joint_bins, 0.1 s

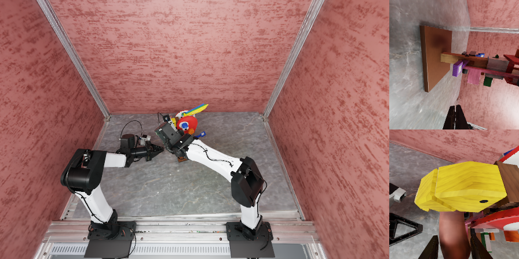R joints 51 108 96 -33 30 16, 378 44 234, 77 17 -61, 33 -93 16, 33. L joints -5 106 43 29 57 -64, 380 123 103, 37 -88 -31, 15 -27 95, 0. Camera -124 -60 889, 64 0 -77, 0 -100 0

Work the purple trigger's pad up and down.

128 128 128 128 128 128 0 128 128 128 128 128 128 0
